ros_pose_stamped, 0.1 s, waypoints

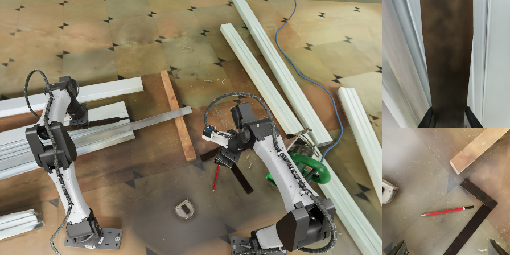R 275 -142 215, 15 40 -91, 94 -35 0, 80. L 440 441 97, 9 2 -100, 95 29 10, 29. Camera -113 -47 949, 55 2 -83, 6 -100 2
right_pose: {position: {x: 0.2754, y: -0.1417, z: 0.2148}, orientation: {x: -0.801, y: -0.558, z: -0.178, w: 0.124}}
right_gripper: {position: 0.0796}
left_pose: {position: {x: 0.4401, y: 0.4410, z: 0.0966}, orientation: {x: 0.594, y: 0.803, z: 0.037, w: 0.031}}
left_gripper: {position: 0.0289}

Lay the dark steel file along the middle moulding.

right_pose: {position: {x: 0.2753, y: -0.1409, z: 0.2149}, orientation: {x: -0.800, y: -0.560, z: -0.177, w: 0.124}}
right_gripper: {position: 0.0802}
left_pose: {position: {x: 0.4433, y: 0.4710, z: 0.0917}, orientation: {x: 0.545, y: 0.838, z: 0.033, w: 0.028}}
left_gripper: {position: 0.0000}
